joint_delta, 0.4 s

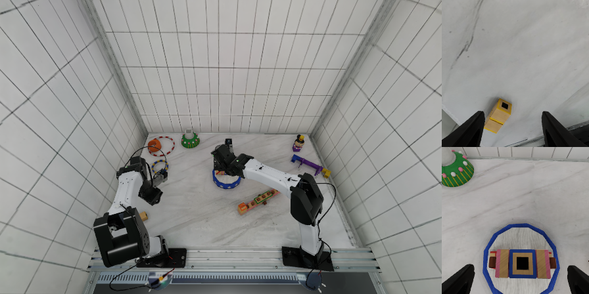R joints 55 115 97 -37 31 37, 398 26 167, 71 4 -70, 5 -100 -1, 91. L joints 18 79 57 -65 2 48, 222 371 114, 7 -1 -100, -50 -86 -3, 55. Camera -129 61 893, 65 0 -76, 0 -100 0

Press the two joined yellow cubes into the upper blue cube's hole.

R497495498498497498501 L522511454523383725501
